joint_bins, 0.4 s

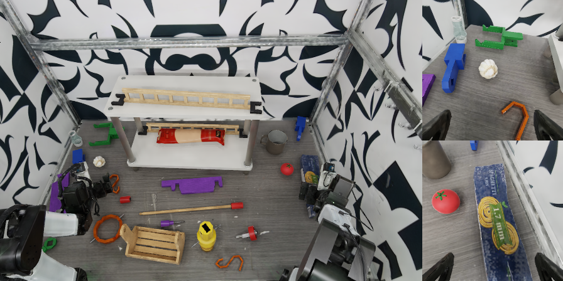R joints -33 80 35 1 -13 -12, 322 -460 79, 70 -17 -69, -25 -97 -1, 93. L joints 4 90 20 47 -6 -7, 379 357 76, 89 20 -40, 24 -97 6, 93. Camera -110 -83 889, 63 0 -77, -1 -100 -1

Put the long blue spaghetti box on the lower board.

114 143 124 144 115 116 255 128 128 128 128 128 128 255
